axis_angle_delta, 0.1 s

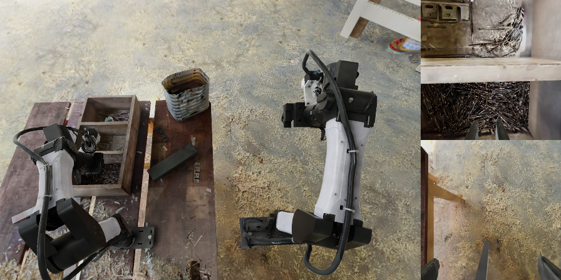R 279 -308 301, 48 0 -88, -2 -100 -1, 92. L 231 350 101, 27 -7 -96, -3 -100 6, 14. Camera -90 -29 866, 47 -2 -88, -4 -100 0

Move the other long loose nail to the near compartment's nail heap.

right position: 0.0 0.0 0.0; rotation: -0.12 -0.99 0.10 0.1
left position: 0.5 0.7 2.6; rotation: 0.47 -0.84 0.28 8.9; gripper: 1.4
